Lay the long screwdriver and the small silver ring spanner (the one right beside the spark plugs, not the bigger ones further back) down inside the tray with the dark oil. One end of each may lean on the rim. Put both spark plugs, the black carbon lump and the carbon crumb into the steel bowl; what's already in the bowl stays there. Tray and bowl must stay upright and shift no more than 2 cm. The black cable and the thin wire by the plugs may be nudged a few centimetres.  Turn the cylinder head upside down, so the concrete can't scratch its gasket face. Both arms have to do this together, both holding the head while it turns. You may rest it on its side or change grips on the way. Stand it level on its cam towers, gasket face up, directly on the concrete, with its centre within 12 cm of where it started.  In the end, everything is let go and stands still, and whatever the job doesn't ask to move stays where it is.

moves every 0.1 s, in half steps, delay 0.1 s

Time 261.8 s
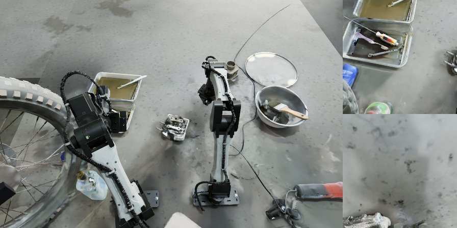C556 R543714411495600500582504443015 L440650352493571570600507503094

R590450487517494488490
R580446494519496488490
R581440500522496486490
R580438503522494486490
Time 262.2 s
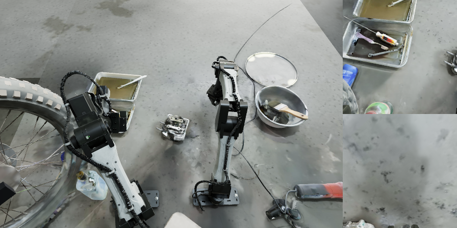C556 R555713410497600502581503441015 L440650352493571570600507503094

R589436503524494485490
R579438501522496486490
R584442503522496486490
R585450505520494485490
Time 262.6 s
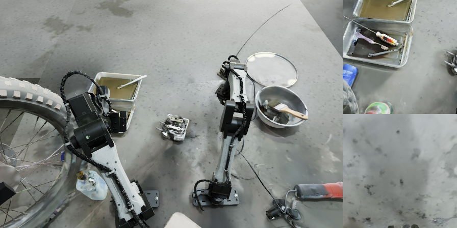C556 R566713409500600504580503441015 L440650352493571570600507503094

R594456505520494485490
R579456507518496486490
R582454508518496486490
R584454512519494483490
